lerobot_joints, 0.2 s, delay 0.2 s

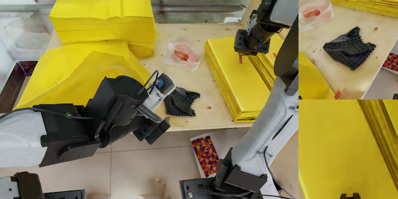R joints -24 108 84 -37 -2 -4, 430 -413 126, 46 -17 -87, -34 -94 1, 8. L joints -65 65 32 0 -17 4, 188 -62 157, 60 -61 -52, -78 -58 -23, 91. Camera -83 -5 545, 60 -10 -79, -10 -99 5
{"right_j1.pos": -23.7, "right_j2.pos": 107.8, "right_j3.pos": 84.2, "right_j4.pos": -37.3, "right_j5.pos": -1.7, "right_j6.pos": -3.8, "right_grip.pos": 9, "left_j1.pos": -65.4, "left_j2.pos": 64.7, "left_j3.pos": 31.8, "left_j4.pos": 0.3, "left_j5.pos": -17.1, "left_j6.pos": 4.4, "left_grip.pos": 99}

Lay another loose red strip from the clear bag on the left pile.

{"right_j1.pos": -23.8, "right_j2.pos": 106.4, "right_j3.pos": 83.7, "right_j4.pos": -37.2, "right_j5.pos": -1.5, "right_j6.pos": -3.2, "right_grip.pos": 5, "left_j1.pos": -65.4, "left_j2.pos": 64.7, "left_j3.pos": 31.8, "left_j4.pos": 0.3, "left_j5.pos": -17.1, "left_j6.pos": 4.4, "left_grip.pos": 100}
